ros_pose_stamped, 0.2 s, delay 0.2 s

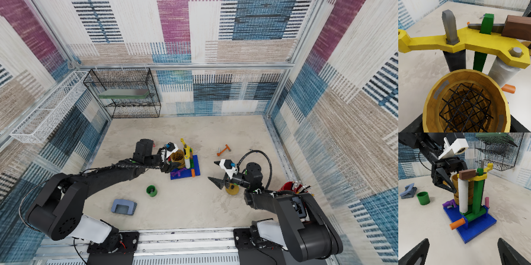R 256 -129 128, 42 89 -14, 90 -43 -2, 81. L 334 51 111, 35 -78 -52, -91 -40 -1, 70. Camera -45 -60 794, 62 -1 -78, -3 -100 -1
right_pose: {position: {x: 0.2564, y: -0.1291, z: 0.1280}, orientation: {x: -0.644, y: -0.397, z: -0.549, w: 0.356}}
right_gripper: {position: 0.0815}
left_pose: {position: {x: 0.3340, y: 0.0509, z: 0.1105}, orientation: {x: 0.728, y: -0.479, z: 0.414, w: 0.262}}
left_gripper: {position: 0.0697}

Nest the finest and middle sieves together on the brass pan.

right_pose: {position: {x: 0.2562, y: -0.1288, z: 0.1280}, orientation: {x: -0.643, y: -0.398, z: -0.549, w: 0.356}}
right_gripper: {position: 0.0823}
left_pose: {position: {x: 0.3341, y: 0.0469, z: 0.1133}, orientation: {x: 0.722, y: -0.481, z: 0.416, w: 0.273}}
left_gripper: {position: 0.0290}
